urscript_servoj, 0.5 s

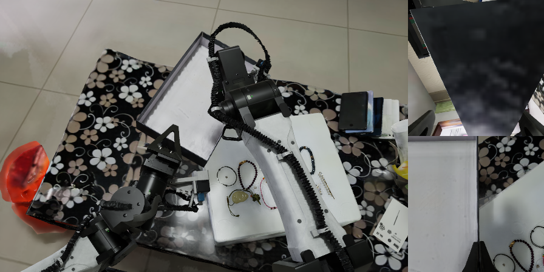R joints 32 113 119 -69 12 47, 417 -10 243, 49 5 -87, -25 -95 -20, 2. L joints -36 55 20 36 -31 106, 313 112 256, 100 -8 2, 3 26 -96, 94. Camera 63 -19 812, 44 10 -89, 22 -97 0
servoj([0.5584, 1.9695, 2.0769, -1.2004, 0.2177, 0.8196]) # right
rq_move(249) # right
servoj([-0.6232, 0.9624, 0.3538, 0.6260, -0.5444, 1.8447]) # left
rq_move(0) # left

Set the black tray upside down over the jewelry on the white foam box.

servoj([0.5559, 1.9695, 2.0924, -1.1965, 0.2164, 0.8275]) # right
rq_move(255) # right
servoj([-0.6162, 0.9779, 0.3898, 0.6110, -0.5202, 1.8328]) # left
